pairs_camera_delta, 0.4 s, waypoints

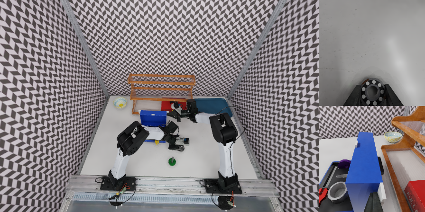R 68 64 972, -96 7 28, 13 -76 64, 0. L 154 294 914, 68 61 41, -29 73 -61, 36. Camera 908, -1 -64 -77

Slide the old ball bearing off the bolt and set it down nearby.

R: position x=+0 y=+0 z=+0 rotation rx=-0.1 ry=+0.0 rz=+0.0 | L: position x=+0 y=-2 z=+1 rotation rx=+0.1 ry=+0.0 rz=-0.4 grip=-12
